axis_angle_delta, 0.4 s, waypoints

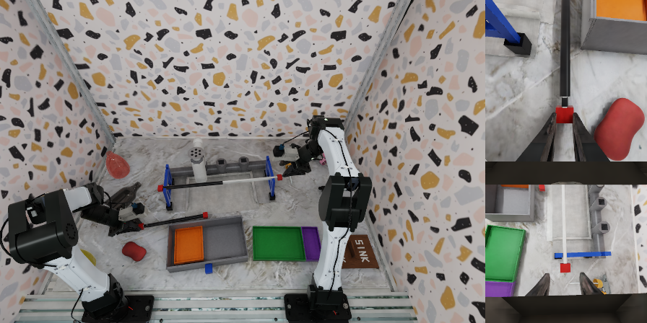R 412 -227 185, 3 57 -82, 99 10 11, 45. L 263 313 34, 8 -56 -82, -98 -19 3, 21. Camera -128 -58 873, 64 -2 -77, -1 -100 1

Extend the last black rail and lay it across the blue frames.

right position: 0.0 0.0 0.0; gripper: 4.6
left position: 0.3 0.3 2.5; rotation: 0.14 -0.99 -0.03 0.9; gripper: 0.0
